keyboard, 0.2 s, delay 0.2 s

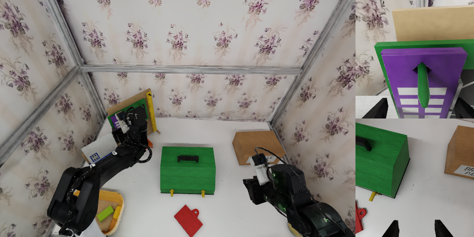R 262 606 270, -19 70 68, 96 0 27, 37. L -275 610 544, -66 17 73, 74 1 67, 76. Camera 851, 0 72 70, 100 1 0

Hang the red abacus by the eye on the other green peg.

L> d24 r2 s25 k4 e4 j2 z14
